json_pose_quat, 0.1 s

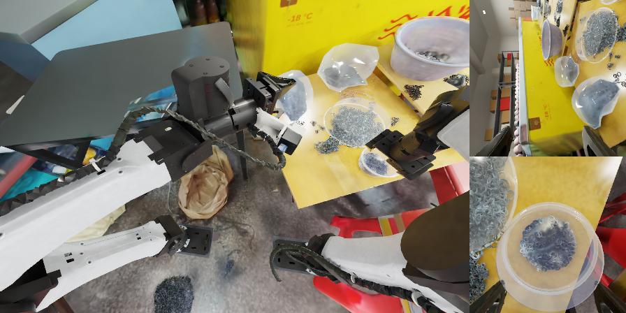R 287 -416 86, 20 -26 -94, -79 -62 0, 87. L 308 -83 301, 60 -77 -21, -14 16 -98, 69. Camera 44 -36 548, 43 15 -89, 12 -99 -11
{"right": {"position": [0.287, -0.416, 0.086], "rotation": [0.072, 0.886, -0.432, 0.150], "gripper": 0.087}, "left": {"position": [0.308, -0.083, 0.301], "rotation": [0.200, -0.259, 0.735, -0.594], "gripper": 0.069}}

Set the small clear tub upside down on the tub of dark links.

{"right": {"rotation": [0.073, 0.886, -0.433, 0.150], "gripper": 0.086}}
